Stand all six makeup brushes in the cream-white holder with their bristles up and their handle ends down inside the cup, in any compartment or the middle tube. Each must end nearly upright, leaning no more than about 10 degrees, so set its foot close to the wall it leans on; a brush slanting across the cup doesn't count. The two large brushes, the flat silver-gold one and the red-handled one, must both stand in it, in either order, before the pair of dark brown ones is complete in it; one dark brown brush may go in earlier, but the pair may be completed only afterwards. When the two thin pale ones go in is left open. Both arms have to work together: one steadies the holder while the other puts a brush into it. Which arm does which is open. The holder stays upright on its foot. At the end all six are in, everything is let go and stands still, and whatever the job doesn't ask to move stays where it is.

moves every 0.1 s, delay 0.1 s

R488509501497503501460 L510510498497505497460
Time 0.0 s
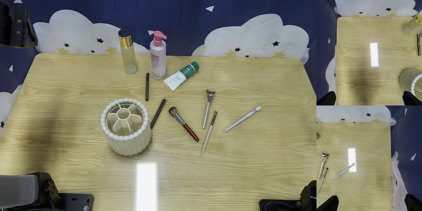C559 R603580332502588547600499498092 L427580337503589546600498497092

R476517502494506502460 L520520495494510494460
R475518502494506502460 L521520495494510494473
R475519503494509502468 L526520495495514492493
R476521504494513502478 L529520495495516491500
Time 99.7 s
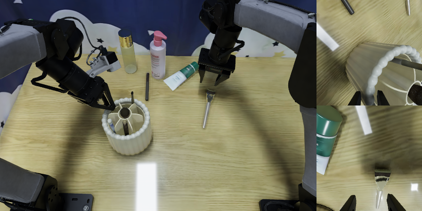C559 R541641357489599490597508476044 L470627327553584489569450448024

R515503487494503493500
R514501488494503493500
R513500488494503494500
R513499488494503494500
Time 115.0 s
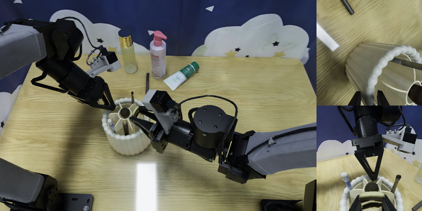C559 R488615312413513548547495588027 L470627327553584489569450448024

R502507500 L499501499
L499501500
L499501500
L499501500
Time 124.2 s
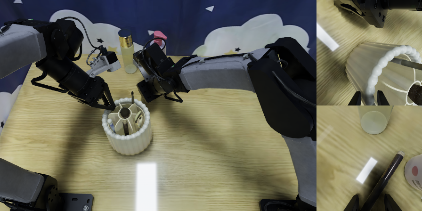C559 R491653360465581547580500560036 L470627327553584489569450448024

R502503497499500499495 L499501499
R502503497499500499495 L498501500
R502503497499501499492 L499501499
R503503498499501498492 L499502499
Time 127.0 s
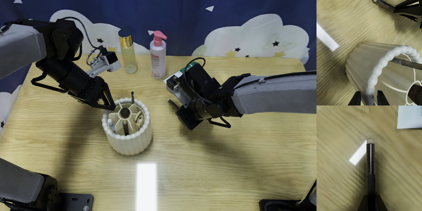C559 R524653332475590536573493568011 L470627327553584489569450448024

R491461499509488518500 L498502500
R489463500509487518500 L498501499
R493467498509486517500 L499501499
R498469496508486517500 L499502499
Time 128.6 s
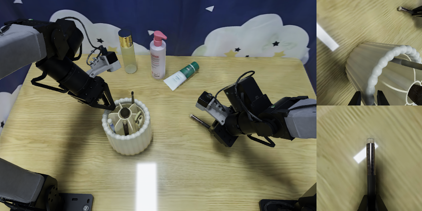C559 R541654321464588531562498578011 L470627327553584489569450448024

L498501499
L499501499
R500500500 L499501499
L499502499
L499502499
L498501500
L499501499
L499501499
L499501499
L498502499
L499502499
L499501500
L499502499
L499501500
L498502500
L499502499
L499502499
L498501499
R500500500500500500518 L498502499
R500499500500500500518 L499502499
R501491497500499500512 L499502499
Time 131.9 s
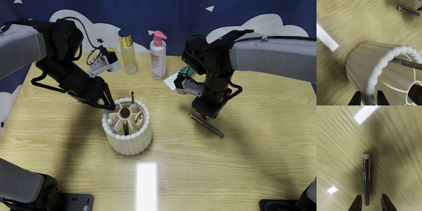C559 R535645329503600494560503580028 L470627327553584489569450448024

R481487506499502498500 L498502499
R482489507500502499500 L498502499
R479491510501503499500 L499501499
R478493510502503499500 L499502499
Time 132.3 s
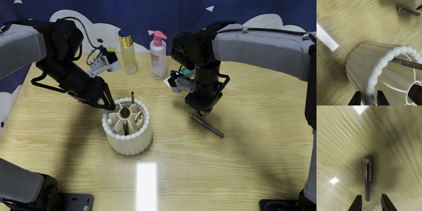C559 R534644329510599488560504580028 L470627327553584489569450448024

R477493510502503500500 L499501499
R477493509502502500500 L499501499
R479492508503502501500 L499501500
R482492506504502503500 L498501500
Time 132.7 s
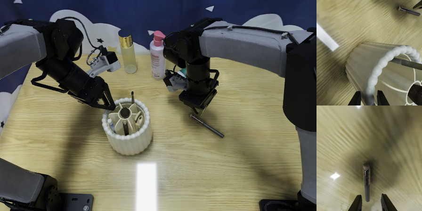C559 R532645332516597484561503579028 L470627327553584489569450448024

R484491504505502504500 L499502499
R483491505505502505500 L499502499
R483492507506502505500 L498502499
R482492507506502506500 L498502499
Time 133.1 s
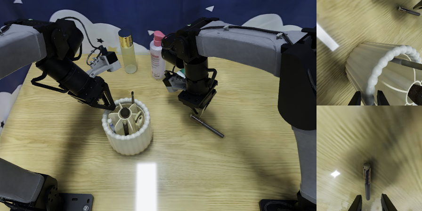C559 R532644331517597483561503579028 L470627327553584489569450448024

R484493507505501505500 L498501499
R487495506504501505500 L499501499
R491497506503501504500 L499502499
R494499504502501503500 L498502499
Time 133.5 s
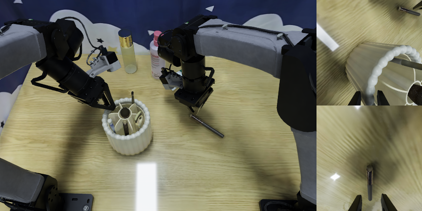C559 R529643332515598486562502579028 L470627327553584489569450448024

R495499503502500503500 L498501499
R496499503 L499502499
R497499501 L499501499
R499499500 L498501499
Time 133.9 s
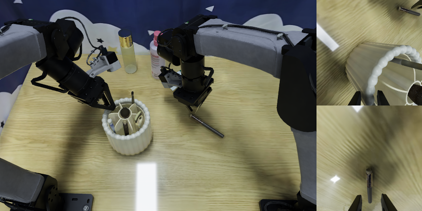C559 R528643333514598488562501578028 L470627327553584489569450448024

R499498499 L498501499
R500498498 L499502499
R500498498 L499501499
R500498498 L498501499
R500498498 L499501499
R500498498 L499501499
R501498498 L498502499
R501499499 L498501499
R501499499 L499501499
L499502500
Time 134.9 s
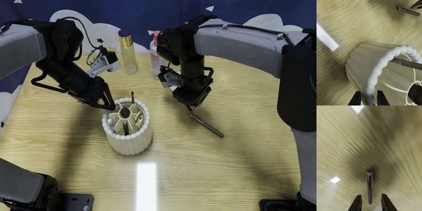C559 R527643333513599488562501578028 L470627327553584489569450448024

L498501499
L498501499
L498502499
L498502499
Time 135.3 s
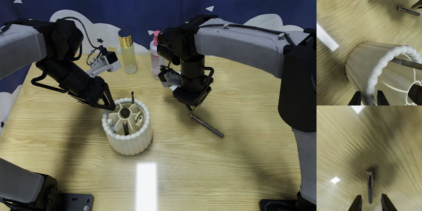C559 R528643333513599488562501578028 L470627327553584489569450448024

L499501499
L498501499
R495510505503500502500 L498501499
R490519510505499505500 L499502499
R489518511506499505500 L498501499
R491519509505499504500 L498501500
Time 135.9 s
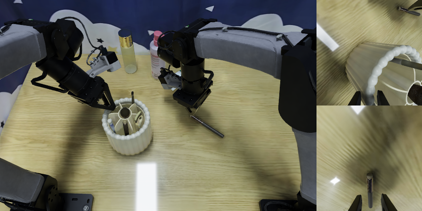C559 R527646333511599490562501578028 L470627327553584489569450448024

R494518507503499503500 L498502499
R497518503 L498501500
R499516502501499500500 L498501499
R499515501 L499501499
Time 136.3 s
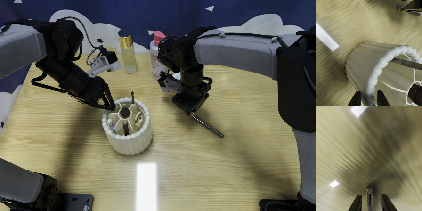C559 R527650333510599491562501578028 L470627327553584489569450448024

R500514501500499499500 L499502499
R500512501 L498502499
R501510500499499499500 L498501500
R504511497498499498500 L499501499
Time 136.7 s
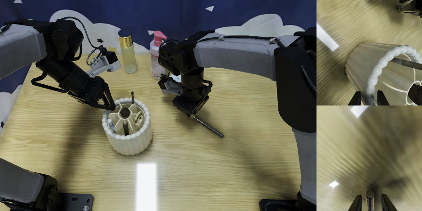C559 R527652333510599492562501578028 L470627327553584489569450448024

R506512495497499497500 L498501499
R505510496497499497500 L498502499
R503508498498499497500 L498502499
R502508499498499498500 L498501499
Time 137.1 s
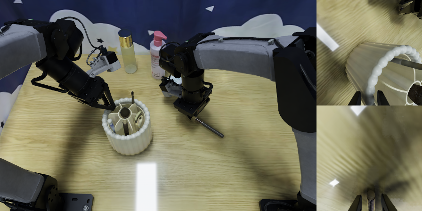C559 R528653332511599490562501579028 L470627327553584489569450448024

R502507499498499498500 L499501499
R502508499498499498500 L499501499
R502508499498499498500 L498502499
R502507499498499498500 L498501500
R502507499 L498501500
R502507499 L499501499
R502505499 L498502499
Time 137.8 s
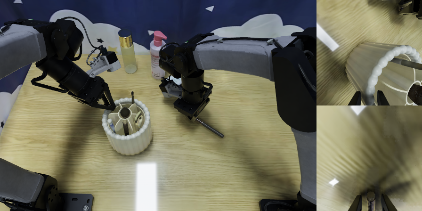C559 R528654332512599490561501579028 L470627327553584489569450448024

R501504499 L498501499
R501504500 L498501499
R501504500 L498501499
R501504500 L498501499
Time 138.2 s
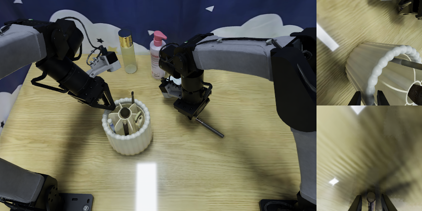C559 R528654332512599489561501579028 L470627327553584489569450448024

R501504500 L499502499
R501504500 L499502499
R501504500 L498502499
R501504499 L498501499
R501504500 L498502499
R501504500 L498502499
R501504499500501499495 L499501499
R501504499500501499495 L498501499
R501504499499501499492 L498502499
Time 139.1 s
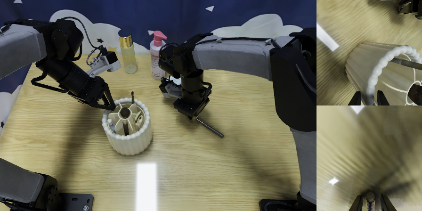C559 R528654332513599489561501579025 L470627327553584489569450448024

R500504498499501500492 L498502499
R500503498499501500492 L499502499
R498503496498501501492 L498502499
R498503496497501502493 L498501499
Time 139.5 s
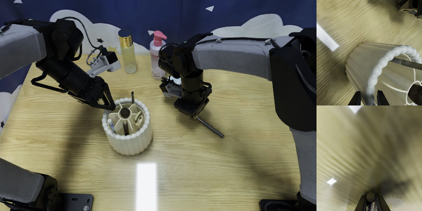C559 R529654333515599491561498580015 L470627327553584489569450448024

R497503495497501502494 L498501499
R497503495497501502495 L498502499
R497503495497501502495 L498501500
R497503495497501502495 L499502499
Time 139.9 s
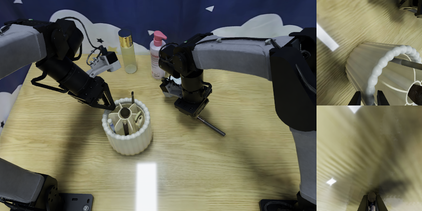C559 R529654333515599491561498579011 L470627327553584489569450448024

R496496495497501502506 L498501499
R496488495497501502500 L498501499
R495474496497501502500 L498501499
R494461497498501502500 L498501499
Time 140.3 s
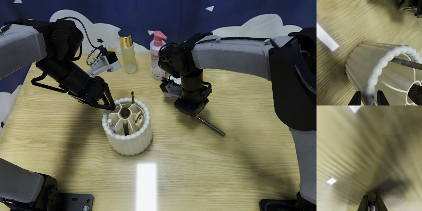C559 R529654332514598489561500579011 L470627327553584489569450448024

R491448499504499509500 L498501499
R489439499509497515500 L498502499
R486434495513495521500 L498502499
R482426496517494525500 L498502499
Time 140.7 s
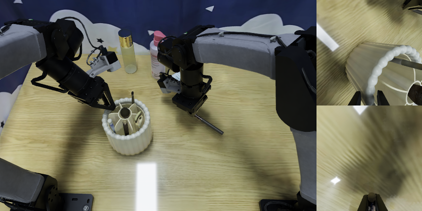C559 R527647332509599488561504579011 L470627327553584489569450448024

R475428498519493528500 L498501499
R470434500520493529500 L498501499
R469441499519493530500 L499502499
R468443499520493530500 L498502499
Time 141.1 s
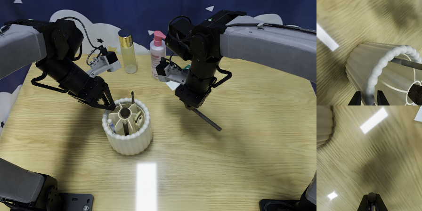C559 R521631328485599500555508583011 L470627327553584489569450448024

R468444500520493532500 L498501499
R467443502522494533500 L498501499
R468445503522494534500 L498502499
R468446504523494535500 L498502499
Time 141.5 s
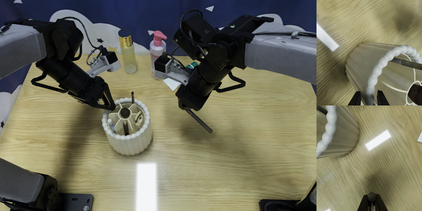C559 R516625325466594507549511586011 L470627327553584489569450448024

R469447506523494536500 L498501499
R470446507523494537500 L499502499
R472443508524494537500 L498502499
R474440509524494538500 L498502499
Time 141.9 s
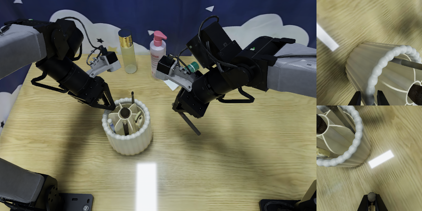C559 R512623322445582514542513590011 L470627327553584489569450448024

R477433511524494539500 L498501499
R478426511524494540500 L498501499
R482430513522496533500 L498502499
R482421511522496533500 L498502499
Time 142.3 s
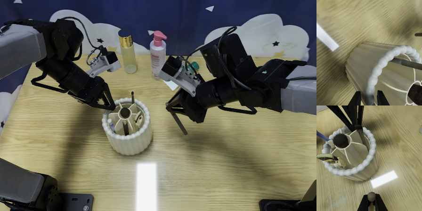C559 R507618321424563517532513594011 L470627327553584489569450448024

R486428509518497527500 L499502499
R487421506518497529500 L498501499
R481408503519495532500 L498502499
R485416502517496528500 L498502499
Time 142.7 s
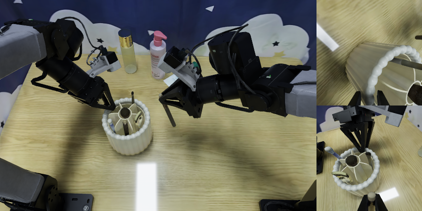C559 R503611322415550518527511596011 L470627327553584489569450448024

R491427502515498522500 L498501499
R486415500516496524500 L498501499
R489419501515497522500 L498501499
R490422501515498521500 L498501499
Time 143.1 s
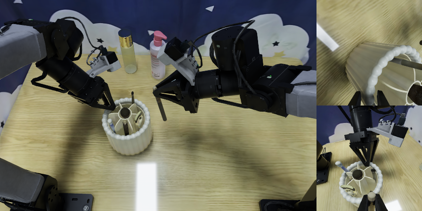C559 R500604322410539516522511597011 L470627327553584489569450448024

R478419498516493520500 L498502499
R481428497514494517500 L498502499
R468419495516490518500 L498501499
R479438496514493516500 L498501499
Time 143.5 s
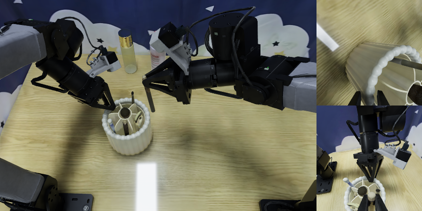C559 R493593322405530512515508599011 L470627327553584489569450448024

R486452497512495514500 L498502499
R497464498511498512500 L498502499
R500467499511500512500 L498501499
R501470499510500511500 L498502499
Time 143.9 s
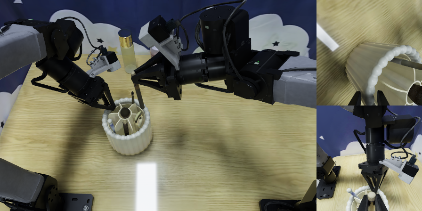C559 R489591321404527508510506599011 L470627327553584489569450448024

R501473499510501510500 L498501499
R501473500510501510500 L498501499
R501473500510501511500 L498501499
R500471500510501511500 L498501499
